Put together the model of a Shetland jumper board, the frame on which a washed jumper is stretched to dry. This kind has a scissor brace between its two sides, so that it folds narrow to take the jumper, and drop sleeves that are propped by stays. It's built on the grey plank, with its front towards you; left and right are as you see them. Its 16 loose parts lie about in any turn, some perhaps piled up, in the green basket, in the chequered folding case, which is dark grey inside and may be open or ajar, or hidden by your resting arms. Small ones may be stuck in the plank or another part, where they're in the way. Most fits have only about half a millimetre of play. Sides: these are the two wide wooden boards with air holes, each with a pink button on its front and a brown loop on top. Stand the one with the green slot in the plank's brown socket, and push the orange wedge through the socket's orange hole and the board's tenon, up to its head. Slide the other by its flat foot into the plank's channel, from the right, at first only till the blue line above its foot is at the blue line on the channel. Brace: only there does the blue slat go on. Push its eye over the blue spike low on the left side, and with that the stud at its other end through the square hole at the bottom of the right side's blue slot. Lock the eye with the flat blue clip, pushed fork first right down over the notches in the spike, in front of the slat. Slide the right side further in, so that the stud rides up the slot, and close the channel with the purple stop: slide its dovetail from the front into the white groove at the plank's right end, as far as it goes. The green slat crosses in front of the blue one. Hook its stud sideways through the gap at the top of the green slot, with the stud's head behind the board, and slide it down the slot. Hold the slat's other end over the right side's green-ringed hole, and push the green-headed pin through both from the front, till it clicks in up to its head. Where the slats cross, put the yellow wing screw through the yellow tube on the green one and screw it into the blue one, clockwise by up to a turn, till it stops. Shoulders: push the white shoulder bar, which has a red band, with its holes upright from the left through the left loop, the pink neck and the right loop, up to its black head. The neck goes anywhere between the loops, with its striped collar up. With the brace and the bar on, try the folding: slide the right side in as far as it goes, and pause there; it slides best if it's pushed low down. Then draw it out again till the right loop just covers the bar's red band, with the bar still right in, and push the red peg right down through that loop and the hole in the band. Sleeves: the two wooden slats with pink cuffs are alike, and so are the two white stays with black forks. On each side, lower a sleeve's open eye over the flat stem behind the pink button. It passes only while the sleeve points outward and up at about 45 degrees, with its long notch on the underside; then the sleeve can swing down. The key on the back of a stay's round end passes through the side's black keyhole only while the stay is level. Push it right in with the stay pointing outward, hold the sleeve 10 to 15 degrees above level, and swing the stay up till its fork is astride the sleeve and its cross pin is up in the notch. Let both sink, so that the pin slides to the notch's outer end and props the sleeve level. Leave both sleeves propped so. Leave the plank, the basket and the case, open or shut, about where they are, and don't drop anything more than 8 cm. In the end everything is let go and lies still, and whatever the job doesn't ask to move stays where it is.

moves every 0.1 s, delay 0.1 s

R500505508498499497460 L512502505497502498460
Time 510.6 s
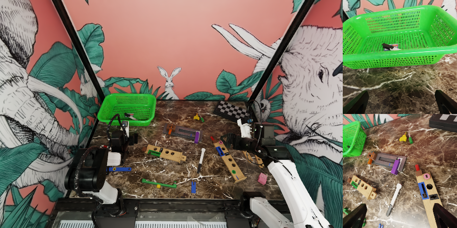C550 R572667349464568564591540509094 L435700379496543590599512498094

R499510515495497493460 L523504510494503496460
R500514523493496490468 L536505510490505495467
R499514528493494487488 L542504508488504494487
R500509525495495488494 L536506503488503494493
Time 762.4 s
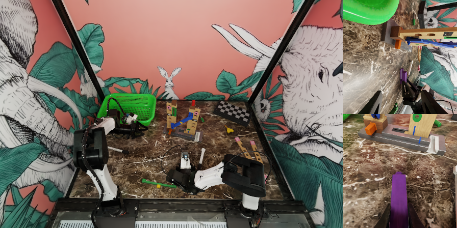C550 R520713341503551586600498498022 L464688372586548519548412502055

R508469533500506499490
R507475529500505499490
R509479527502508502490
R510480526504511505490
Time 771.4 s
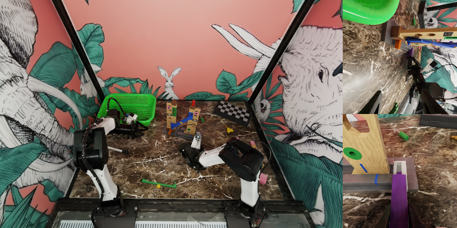C550 R540714369525550583595502470022 L464688372586548519548412502055

R503500510
R502500510
R502500507
R502500507
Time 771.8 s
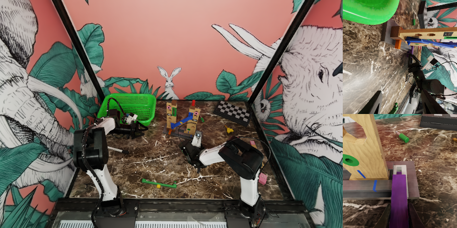C550 R540714372525550583595502470022 L464688372586548519548412502055

R502500507
R501500506
R501500505
R501500504
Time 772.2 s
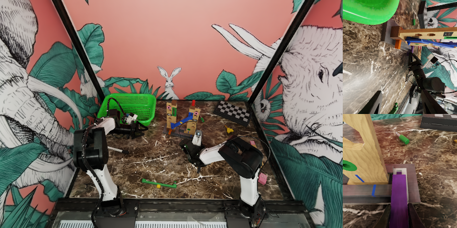C550 R541714374525550583595502470022 L464688372586548519548412502055

R501500504
R501500504
R501500503
R500500502
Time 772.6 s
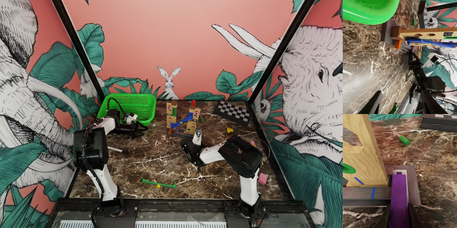C550 R541714375525550583595502470022 L464688372586548519548412502055

hold
hold
R500500501500500500514
R500500501500500500513
R500500501500500500512
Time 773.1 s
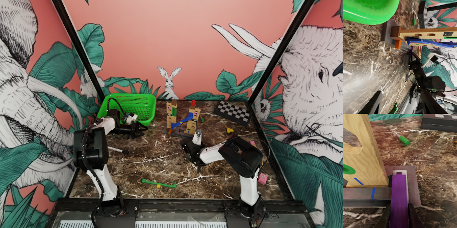C550 R541714375525550583595502470028 L464688372586548519548412502055

hold
R499501498
R499501498
R496496488
R493491479
R491484469
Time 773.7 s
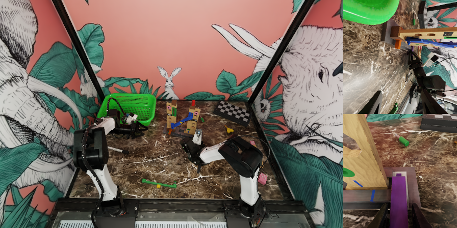C550 R541714375525550583595502470034 L464688372586548519548412502055

R490476462500499500500
R488473460498496500500
R482477459495492500500
R487485466494492498500
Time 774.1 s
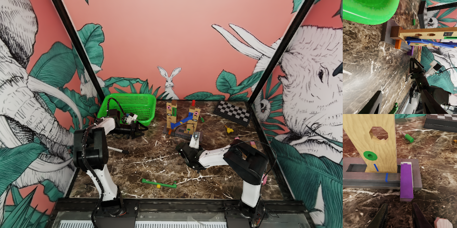C550 R535709366521551583597502475034 L464688372586548519548412502055

R486492467492489496500
R482494466490485496500
R483493472491486498500
R478492471491483498500
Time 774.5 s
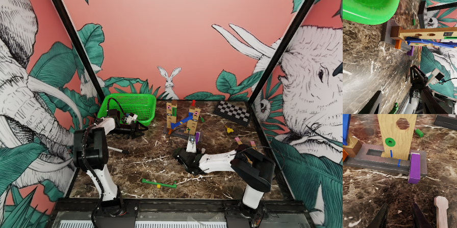C550 R529707356513556582599497486034 L464688372586548519548412502055

R476492470490480497500
R470492465490476497500
R465491464490473497500
R464489466491472498500
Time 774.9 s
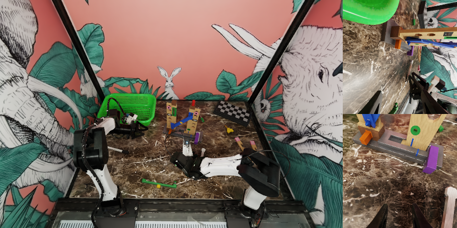C550 R521706348499563577600494506034 L464688372586548519548412502055

R463490468492471499500
R462488469494471500500
R461487469495470501500
R459485470497470502500
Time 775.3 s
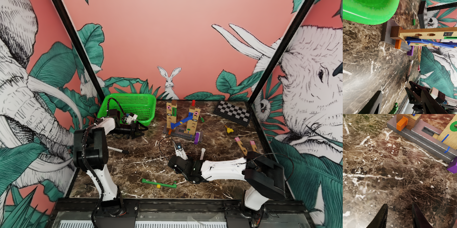C550 R511706339482570569594492532034 L464688372586548519548412502055

R459483471497469504500
R459482471498469504500
R460482471499469505500
R461482469500469506500
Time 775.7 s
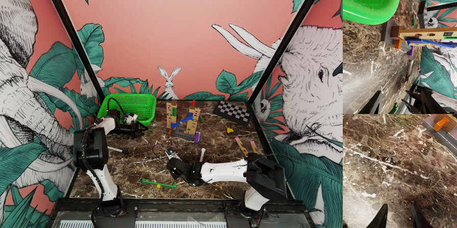C550 R502706332465573559582493557034 L464688372586548519548412502055

R463484468500468506500
R466485467499468506500
R469487466499468506500
R471490464499468506500
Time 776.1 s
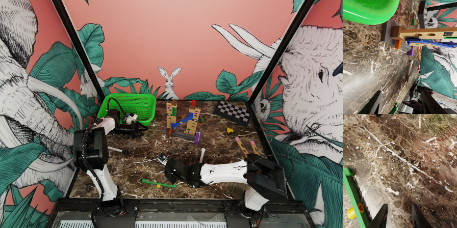C550 R493705325449573545563495578034 L464688372586548519548412502055

R471493462499468506500
R472498464499470505500
R474504466499472504500
R480504474499479503500
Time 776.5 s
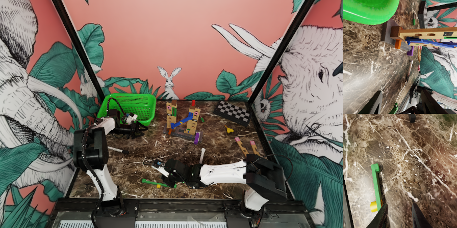C550 R486705317437572530540497591034 L464688372586548519548412502055

R480502479499484504500
R479498483499487506500
R478499485499489506500
R481500486499490505500
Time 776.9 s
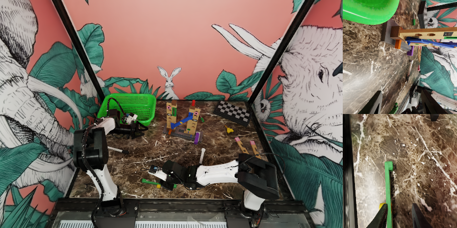C550 R482709313434573521528498596034 L464688372586548519548412502055

R484497488499492504500
R485496490499493505500
R486496491499494504500
R486499491499495504500
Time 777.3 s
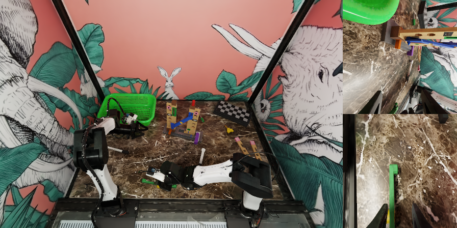C550 R479710312433572517523498597034 L464688372586548519548412502055

R487500491499496503500
R488499491499496504500
R489496491499496504500
R491494492499496504500
